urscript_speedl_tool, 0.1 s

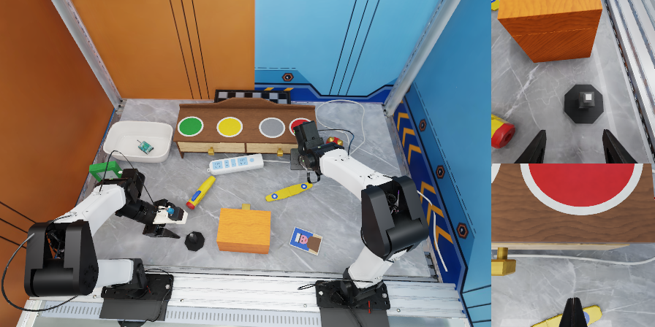R 177 807 528, 2 85 53, 100 -1 -3, 2. L -216 831 304, 68 73 -9, -18 4 -98, 54. Camera 905, -1 84 54, 100 2 0

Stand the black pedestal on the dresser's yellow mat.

speedl(in_tool([0.000, 0.000, 0.000, 0.00, 0.00, 0.00]), a=5) # right
rq_move(252) # right
speedl(in_tool([0.000, 0.000, 0.000, 0.00, 0.00, 0.00]), a=5) # left
rq_move(108) # left
